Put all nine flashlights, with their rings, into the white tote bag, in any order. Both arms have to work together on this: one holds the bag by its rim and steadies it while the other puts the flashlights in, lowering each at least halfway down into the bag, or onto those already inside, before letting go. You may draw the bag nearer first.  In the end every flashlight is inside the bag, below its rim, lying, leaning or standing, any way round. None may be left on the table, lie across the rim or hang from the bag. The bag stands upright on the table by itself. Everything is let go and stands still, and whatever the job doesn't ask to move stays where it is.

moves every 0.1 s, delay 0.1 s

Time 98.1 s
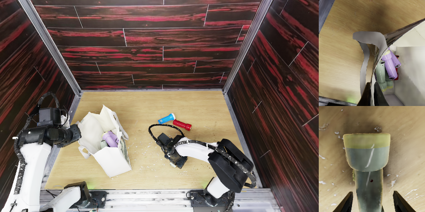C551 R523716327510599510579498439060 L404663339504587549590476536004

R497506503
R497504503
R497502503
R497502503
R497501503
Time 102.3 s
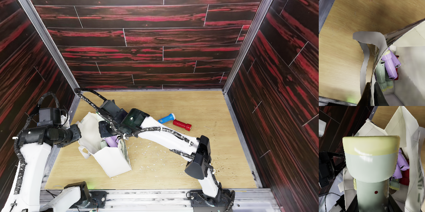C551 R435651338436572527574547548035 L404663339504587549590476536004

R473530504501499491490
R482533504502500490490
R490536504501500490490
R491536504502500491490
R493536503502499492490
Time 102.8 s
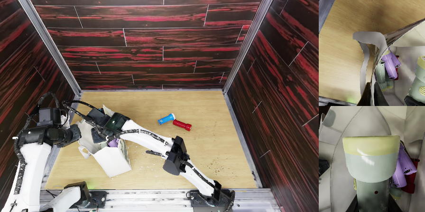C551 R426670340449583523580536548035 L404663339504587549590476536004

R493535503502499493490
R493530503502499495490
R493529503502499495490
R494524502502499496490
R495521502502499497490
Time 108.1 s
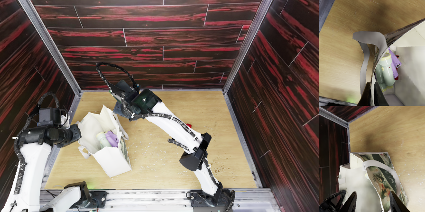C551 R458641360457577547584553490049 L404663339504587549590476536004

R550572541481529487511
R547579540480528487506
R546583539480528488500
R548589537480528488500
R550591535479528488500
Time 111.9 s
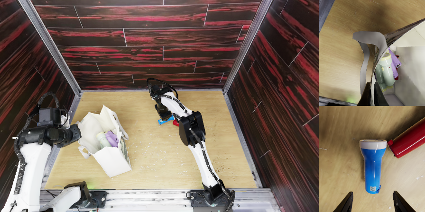C551 R507703393509599515545509411059 L404663339504587549590476536004

hold
hold
R495509504502501501500
R490518507504502502500
R491528507503501502500
R494533508503501502500
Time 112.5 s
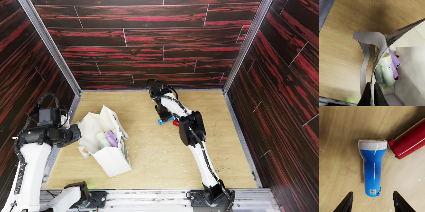C551 R507706393509598515544510411059 L404663339504587549590476536004

R496531507502500501500
R498529506501500500500
R498523504500500500500
R499522501
R500520499
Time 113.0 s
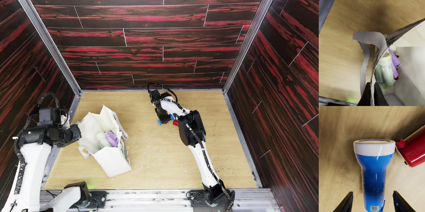C551 R506713394508598517543512411059 L404663339504587549590476536004

R500518498497500499500
R499514500
R499513500
R499513500
R499513500
R499513500
R500512499
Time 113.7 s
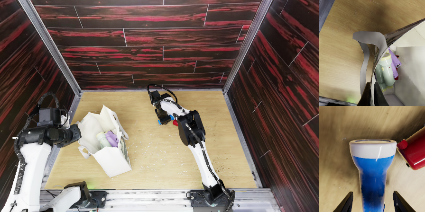C551 R506716394508598516543511411059 L404663339504587549590476536004

R500507499
hold
R499498501
R500498501
hold
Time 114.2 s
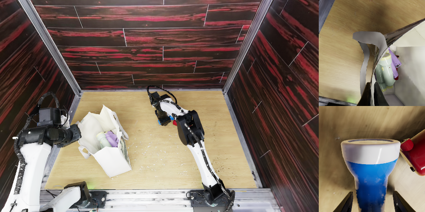C551 R506718394508599515543510410059 L404663339504587549590476536004

hold
hold
R500500500500500499460
R500500500500500499460
R500500500500500499460
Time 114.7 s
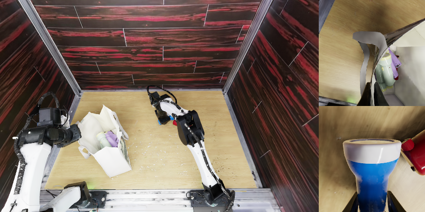C551 R506718394508599515543510410038 L404663339504587549590476536004

R501501499500500499466
R501500499500500499466
R501500499500500499466
R502490495499499498490
R504480492498497498490
R499458492502491498490
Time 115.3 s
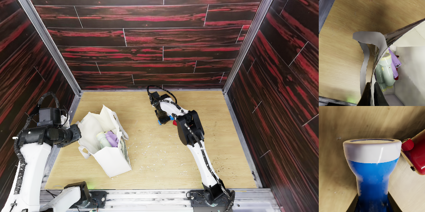C551 R506718394508599515543510410035 L404663339504587549590476536004

R492438495507485500490
R477418491515474503490
R463400489523464506490
R452399480525459507490
R447408474524457507490
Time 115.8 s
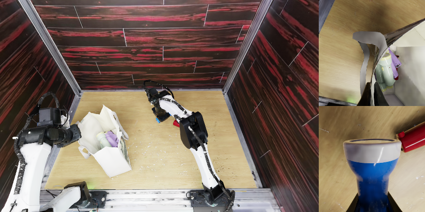C551 R501699388503597522563515424035 L404663339504587549590476536004

R448423472521460506490
R450433471517463504490
R450433471516466505490
R448427470515467507490
R445419467517467510490
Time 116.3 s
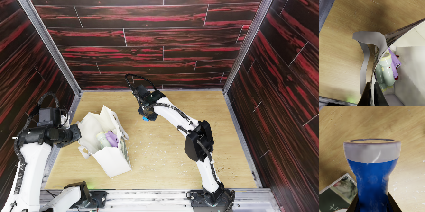C551 R480674376484591537589530464035 L404663339504587549590476536004

R444415464518467511490
R440419460520465513490
R436421457522464514490
R434435451524461514490
R431442446527458516490
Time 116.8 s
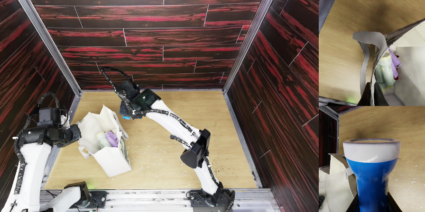C551 R460650364460581543590542504035 L404663339504587549590476536004

R443469445524461512490
R457481445522464510490
R461490463514481506490
R457493479507495502490
R453501494504501502490
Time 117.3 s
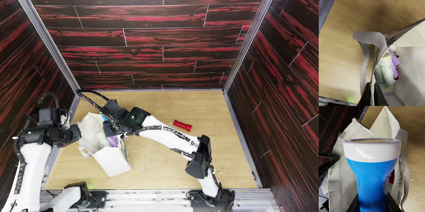C551 R440650340442575532578538550035 L404663339504587549590476536004

R457524501500503497490
R474546503497502492490
R481547505496501492490
R488542504497500494490
R488534504497499496490
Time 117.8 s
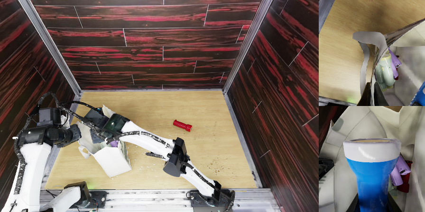C551 R427667339451582531582531549035 L404663339504587549590476536004

R489529505498499498490
R490531505498498498490
R492527504498498498490
R492523504498498499490
R492521505498497500490
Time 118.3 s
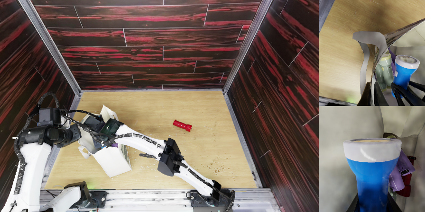C551 R426682340460588527585524548035 L404663339504587549590476536004

R493518505498497500490
R493513505499497501490
R493512505499497501490
R493509504500497502490
R493511504499498502490
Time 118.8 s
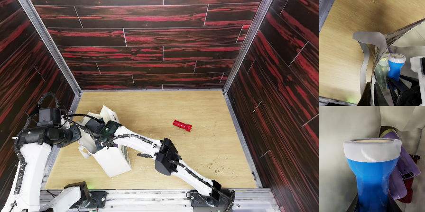C551 R426690341464590524585521548035 L404663339504587549590476536004

R494511504
R494511504
R494511504
R494511504
R494511504
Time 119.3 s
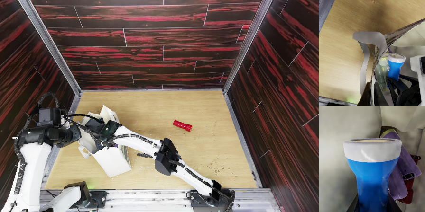C551 R426690341464590524585522548035 L404663339504587549590476536004

R495510503
R497508502
R498507500
R498507500
R498507501
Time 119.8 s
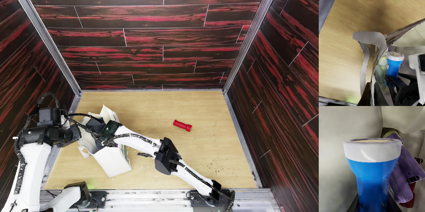C551 R425691342462590523584523548035 L404663339504587549590476536004

R498506501
R498506501
R498506501
R498506501
R498506500
R498506500
R498506500
R498506500
R498506500
R498506500
R499503500
R500500500
R499500500500500500514
R499500500500500500513
R499490499501501502512
R499474497502502505500
R497453493504502509500
R496434493506503512500
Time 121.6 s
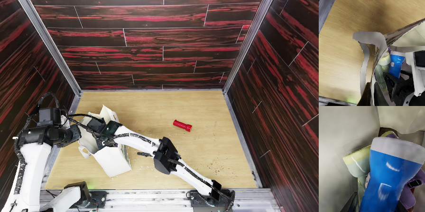C551 R426694343464590524585521548046 L404663339504587549590476537004

R496412491508502517500
R495393488509502521500
R497372489513502526500
R500362492515503529500
R512363495518505529500
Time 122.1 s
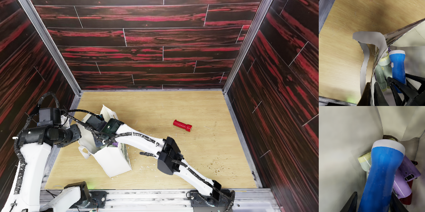C551 R425680343456585528583527548047 L404663339504587549590476537004

R524370498520508528500
R544391500518507519500
R556403502517506513500
R570430508513501502500
R581453514510498492500
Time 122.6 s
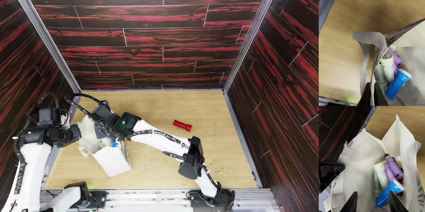C551 R435650342443570543579534551047 L404663339504587549590476537004

R586479522506494484500
R585499520502490478500
R578514515499486476500
R573520512498484476500
R569521511498482478513
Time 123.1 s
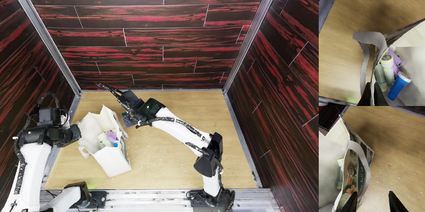C551 R465655357460581542583512555047 L404663339504587549590476537004

R566519512499481480513
R564518513499480483508
R561518514500479485500
R559520514500478488500
R557520516501477490500
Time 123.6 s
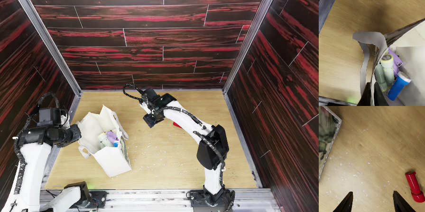C551 R492677367481594528572494569060 L404663339504587549590476537004

R555519519501476493500
R553519521502475496500
R552520521501476499500
R551524519499476501500
R545520515498479504500
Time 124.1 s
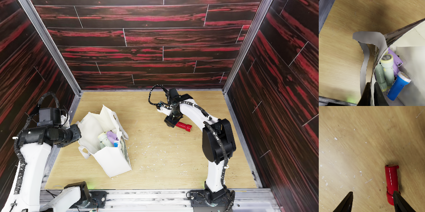C551 R518694376486597518555492583060 L404663339504587549590476537004

R539514512499481507500
R529505508500484508500
R523500506500487509500
R513495503500491507500
R507492501499495505500
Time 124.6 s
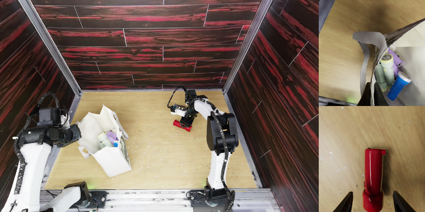C551 R537706382480597511542499591060 L404663339504587549590476537004

R499487500500497504500
R494482499501498504500
R492479500502499503500
R492478500502499503500
R492478500502499503500
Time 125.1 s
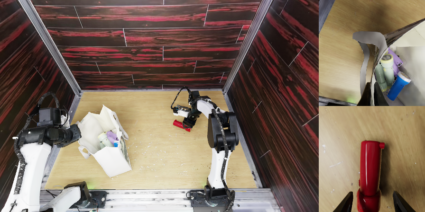C551 R540709383478597509540501592060 L404663339504587549590476537004

R493478499502499503500
R494479499
R496482498
R497485498
R498488499
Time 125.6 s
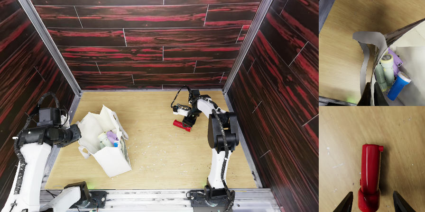C551 R539706383476597509540501592060 L404663339504587549590476537004

R498494500
hold
R499502500
hold
hold
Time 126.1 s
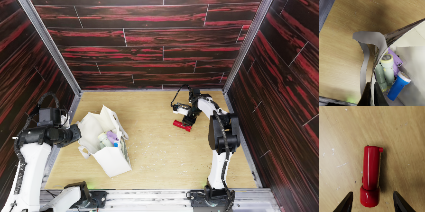C551 R538703383475596511539500592060 L404663339504587549590476537004

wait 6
R499510504502504500500
R497519507504508500500
R495530505503507500500
R493534504502506500500
R495531505501503499500
R496532504
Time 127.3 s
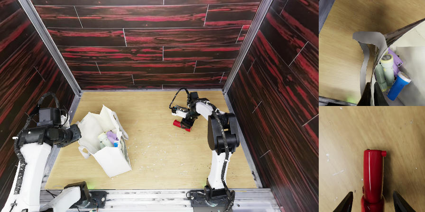C551 R536709383474596513543499590060 L404663339504587549590476537004

R499530500497502498500
R500527496496501498500
R502521496496501498500
R503516496497501498500
R503515496497501498500
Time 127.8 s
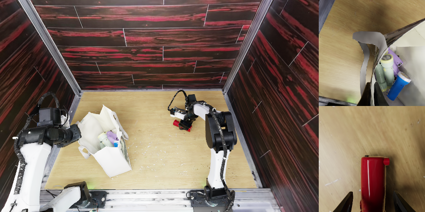C551 R535714383474596514544499590060 L404663339504587549590476537004

R503515495497501498500
R503515495497501498500
R503515495497501498500
R503513496497501498500
R502508498
R501502500
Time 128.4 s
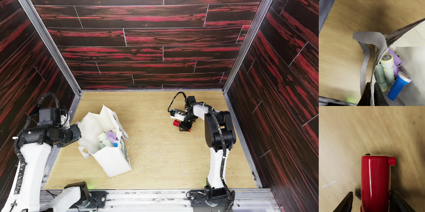C551 R535718382475596511544501590060 L404663339504587549590476537004

hold
hold
hold
R500499500500500500460
R500499500500500500460
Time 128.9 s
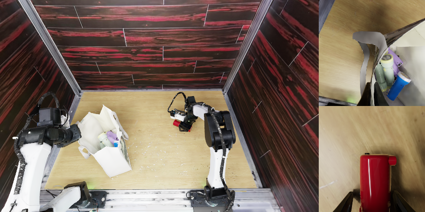C551 R535718382476596511544501590051 L404663339504587549590476537004

R500499500500500500460
R500499500500500500466
R500499500500500500466
R500499500500500500466
R502490493497501500490
R503480487495502500490
R500458484495505500490
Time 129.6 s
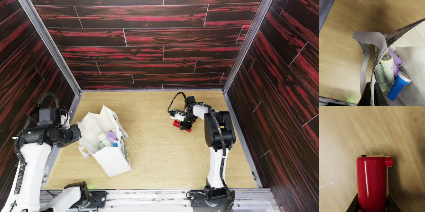C551 R535718382476597510545501589035 L404663339504587549590476537004

R498437484497507501490
R483416488502512502490
R470407490506515504490
R454412486507519506490
R447421481505521508490
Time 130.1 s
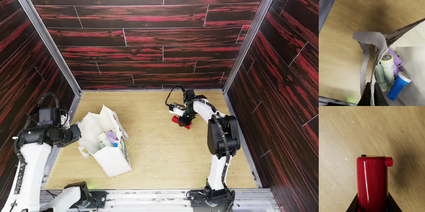C551 R529697377476596512553503584035 L404663339504587549590476537004

R444430480503524510490
R444433482503525512490
R443432484504527514490
R443430485504527515490
R442428486505528518490
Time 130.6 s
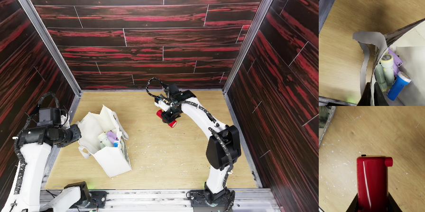C551 R507677370470593519568507573035 L404663339504587549590476537004

R441428487505528519490
R441430487505528521490
R440430489505528523490
R436436491505527526490
R432442493504527527490
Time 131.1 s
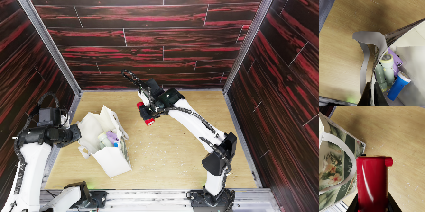C551 R477649360455582535582523552035 L404663339504587549590476537004

R425445493506524532490
R417441493509522537490
R427469486508518532490
R437494480506514526490
R451519482499512508490
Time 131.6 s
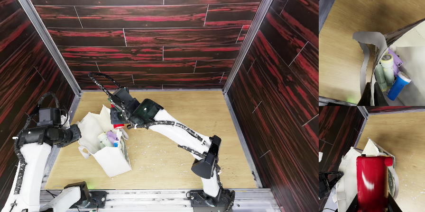C551 R448640348442567546581545537035 L404663339504587549590476537004

R461526485494512493490
R459516497497506494490
R464522502499500495490
R479536504499495493490
R480536507501492494490
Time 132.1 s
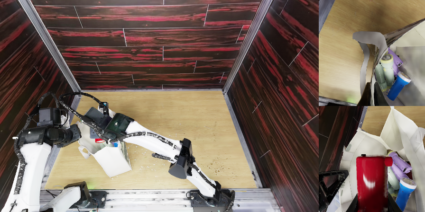C551 R429655341448574542585542531035 L404663339504587549590476537004

R483536508502489495490
R483536508502488496490
R486535509503488497490
R487535512503489497490
R489530513503491498490
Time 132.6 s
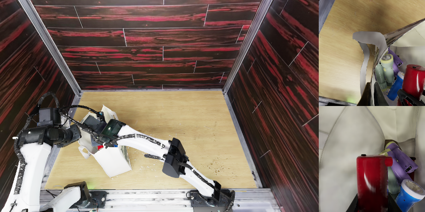C551 R425674340454582533586532540035 L404663339504587549590476537004

R488523513503492500490
R490518512504492501490
R490516512504493501490
R491515512504493502490
R491513513503494502490
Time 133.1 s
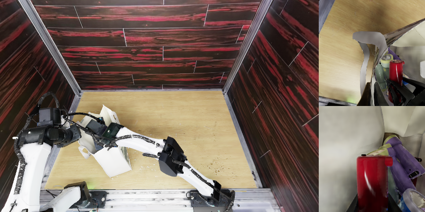C551 R425686340457586528584526547035 L404663339504587549590476537004

R493512512503495502490
R495511512502497501490
R496511511
R497510510
R498510509
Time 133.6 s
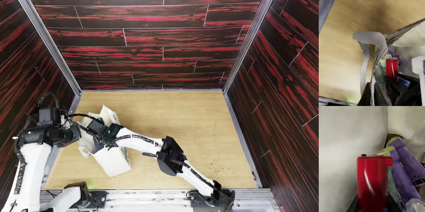C551 R423689341455585528582527551035 L404663339504587549590476537004

R499509509
R500509508
R500509508
R500509508
R501508506
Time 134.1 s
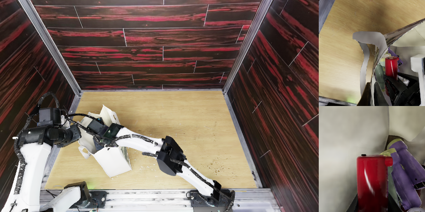C551 R422689342454584528581527552035 L404663339504587549590476537004

R502508504
R503507503
R504507502
R505507501500501497490
R505506501500501497490
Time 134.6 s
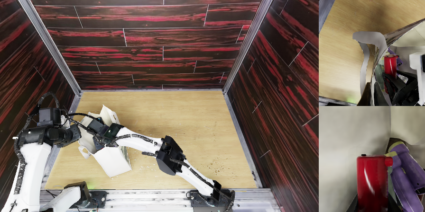C551 R421689343452583528580528553035 L404663339504587549590476537004

R506505500500501497490
R505505500500501497490
R505505500500501497490
R505505500499501497490
R504504500
R503503500
R503503500
R503503500
R503503500
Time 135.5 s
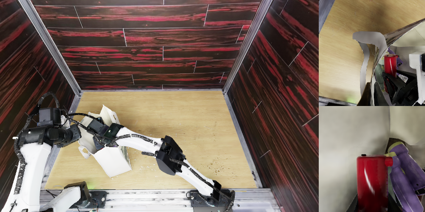C551 R421690343453583528580527553035 L404663339504587549590476537004

R503503500
R503503500
R503503500
R502503499
R502503499
R502503499
R502502499
R502502499
R502502499
R501502499
R501502499
R501502499
R501502499
R501502499
R502508498498500498490
R503513497497499496490
R502515497497499496490
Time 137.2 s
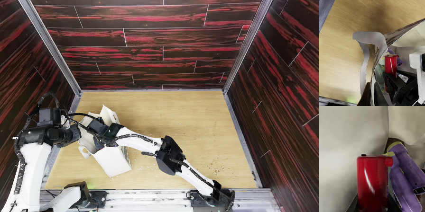C551 R422690344454584529581527553035 L404663339504587549590476536004

R502517498497499496490
R502517498497499497490
R502516498497499497490
R502516498497499497490
R502516498497499497490
R502516498497499497490
